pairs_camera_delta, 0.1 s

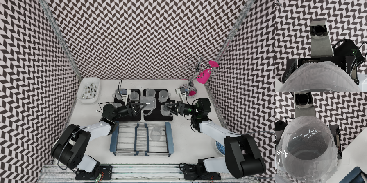R 153 76 728, -98 -17 7, 8 -6 100, 91. L 31 65 718, 94 -34 -2, 2 12 -99, 74. Camera 887, 0 -63 -78

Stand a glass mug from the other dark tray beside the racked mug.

R: position x=+7 y=-9 z=-26 rotation rx=-1.3 ry=-3.8 rz=+3.2 grip=+1 | L: position x=-2 y=+0 z=-16 rotation rx=+2.6 ry=+1.9 rz=-0.9 grip=-41
